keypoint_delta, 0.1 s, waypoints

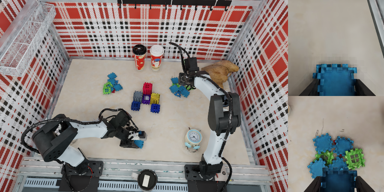R 246 831 656, 3 81 59, 100 1 -7, 49. L -33 922 305, 65 75 -14, -16 -4 -99, 49. Camera 942, 0 84 55, 100 0 0

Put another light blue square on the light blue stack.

R489500451475500482449500514 L503501504500504494503498526
